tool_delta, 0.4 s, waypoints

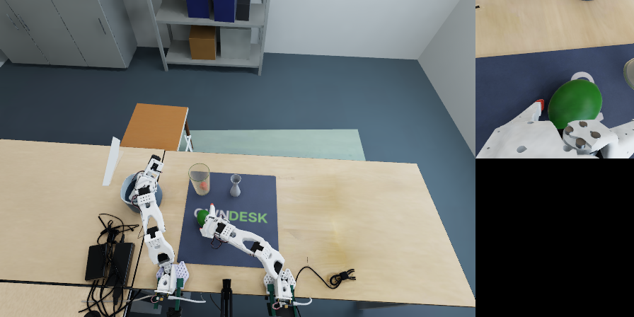R -110 940 312, -50 81 32, 24 -22 94, 91. L -333 843 463, -28 67 69, 83 53 -18, 30. Camera 971, 2 83 55, 100 -3 0

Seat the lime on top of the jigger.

R497506508499501501445 L529510476501509532470
